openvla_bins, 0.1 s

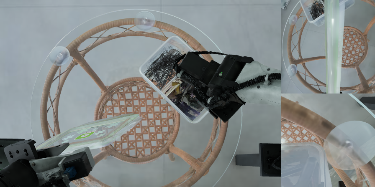R 183 30 845, 7 25 97, 70 67 -22, 16. L -136 102 596, 47 -30 83, 33 93 15, 11. Camera 854, -1 -20 -98

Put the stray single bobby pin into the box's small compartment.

132 130 119 128 128 128 42 128 128 128 128 128 128 0
